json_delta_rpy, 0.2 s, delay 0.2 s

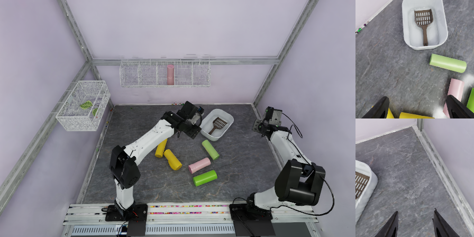R 406 -423 178, 65 -25 -72, -37 -93 -1, 41. L 363 -22 225, 45 -37 -81, -71 -70 -7, 76. Camera -118 58 896, 63 -1 -78, -1 -100 0

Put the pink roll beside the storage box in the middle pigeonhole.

{"right": {"position": {"x": 0.3, "y": 0.1, "z": -0.2}, "rotation": {"roll": 0.2, "pitch": -0.2, "yaw": -0.1}, "grip": 0.45}, "left": {"position": {"x": -16.2, "y": -10.8, "z": -16.6}, "rotation": {"roll": 3.3, "pitch": 3.2, "yaw": -2.7}}}
